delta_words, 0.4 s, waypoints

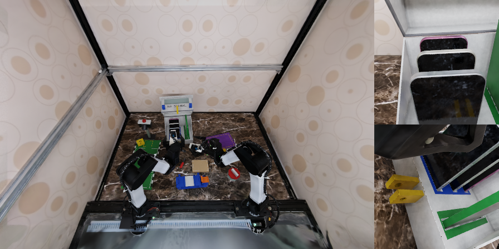R 41 805 509, -77 27 57, 29 -65 70, 94. L -88 749 526, -10 15 98, 99 5 10, 92. Camera 887, 0 76 64, 100 0 0

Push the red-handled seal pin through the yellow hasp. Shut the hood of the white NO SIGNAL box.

R right 1 down 12 near 11 tipnear 12 cw 12 tipright 2 open 1 L left 17 up 35 near 4 tipnear 7 tipleft 2 open 1
